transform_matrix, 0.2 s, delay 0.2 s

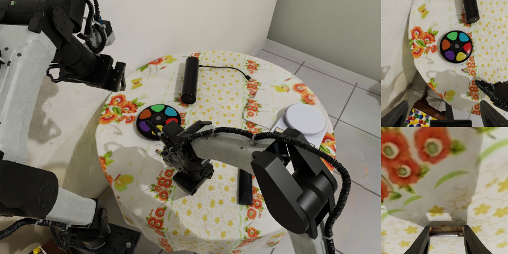R 204 66 15, 0 0 -100, 91 -42 0, 42. L 273 311 304, 45 0 -89, 0 -100 0, 94. Camera -113 -15 712, 60 17 -78, 27 -96 0
right matrix: 0.420 0.908 0.001 0.204 0.908 -0.420 0.000 0.066 0.000 0.000 -1.000 0.015; gripper: 0.042
left matrix: 0.894 0.001 0.448 0.273 0.001 -1.000 -0.001 0.311 0.448 0.001 -0.894 0.304; gripper: 0.094

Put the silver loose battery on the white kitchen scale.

right matrix: 0.419 0.908 0.000 0.204 0.908 -0.419 -0.001 0.065 -0.001 0.000 -1.000 0.044; gripper: 0.032
